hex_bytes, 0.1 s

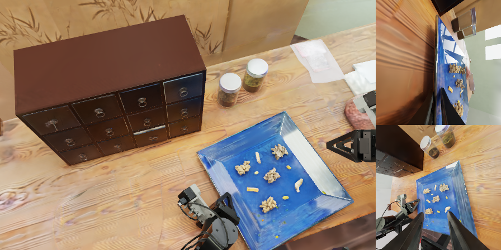R 344 619 272, -62 71 35, 79 56 26, 45. L 100 781 188, 34 47 82, 50 -82 26, 13. Camera 804, 0 89 46, 100 0 0

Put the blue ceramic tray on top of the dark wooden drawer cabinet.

7BA8FC82989C82187EAD186579078F7EB7CB819FFF
